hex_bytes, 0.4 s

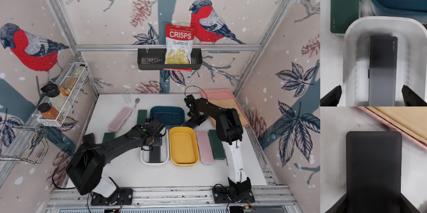R 269 861 599, 30 93 22, 58 0 -81, 68. L -55 773 392, 1 92 40, 100 -2 2, 91. Camera 882, 0 77 64, 100 -1 0

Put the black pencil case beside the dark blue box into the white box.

90C84764F8087F87E7B208085327AD8037997CF006
